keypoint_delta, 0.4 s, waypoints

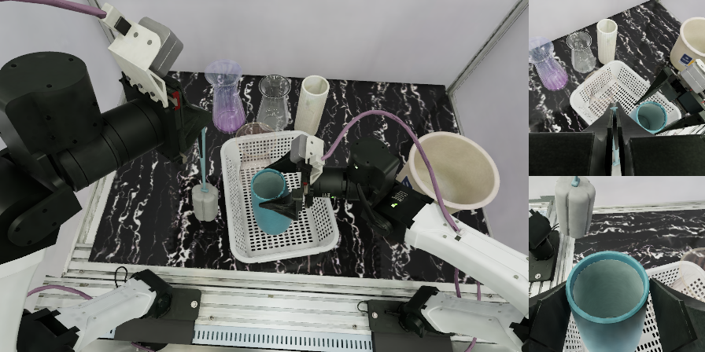R 14 530 244, -98 14 12, 12 -1 99, 75. L -82 339 270, 62 27 74, 78 -10 -62, 1. Camera 810, 1 89 45, 100 -2 0

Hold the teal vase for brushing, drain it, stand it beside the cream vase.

R558478500501466576507475491 L463601569452599471455601458
